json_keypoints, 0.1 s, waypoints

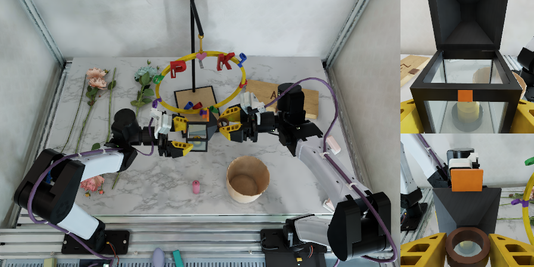R 259 -80 281, 4 99 -13, 100 -4 -4, 34. L 258 14 215, 0 -100 0, -100 0 4, 61. Camera -158 -9 950, 50 -1 -87, -1 -100 1
{"right": {"points": [254.8, -199.3, 296.7, 232.4, -79.3, 282.1, 286.2, -81.6, 279.9]}, "left": {"points": [258.7, 134.4, 214.5, 217.9, 14.5, 216.7, 298.9, 14.3, 213.3]}}

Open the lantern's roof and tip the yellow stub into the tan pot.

{"right": {"points": [253.3, -201.7, 289.1, 233.1, -81.9, 273.1, 283.3, -84.2, 271.0]}, "left": {"points": [257.0, 133.4, 218.7, 237.4, 13.3, 220.9, 278.1, 13.6, 219.8]}}
